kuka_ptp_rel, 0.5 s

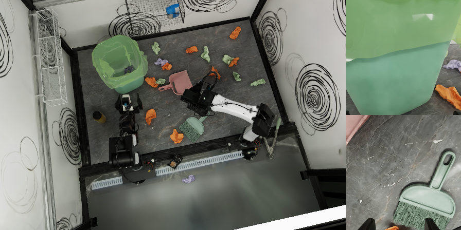R joints 52 94 76 -65 7 95, 210 -66 135, 18 1 -98, -66 -74 -13, 46. L joints -5 86 8 71 3 1, 347 268 129, 98 -13 -14, -13 -99 0, 92. Camera -103 135 1350, 24 -6 -97, -21 -98 1

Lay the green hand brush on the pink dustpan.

R: PTP_REL {A1 0.28, A2 0.62, A3 -7.15, A4 2.74, A5 0.06, A6 9.23}
R: GRIP(45.5)
